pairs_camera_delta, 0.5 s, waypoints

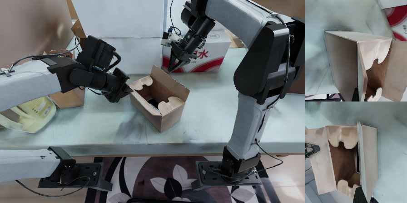R 70 -124 519, -50 65 57, 69 -9 71, 0. L -84 -43 518, 49 13 86, 57 -80 -20, 2. Camera 557, -1 -60 -80

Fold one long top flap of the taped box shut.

R: position x=+2 y=+12 z=+30 rotation rx=+0.3 ry=-5.4 rz=+1.1 | L: position x=+0 y=+0 z=+0 grip=-2
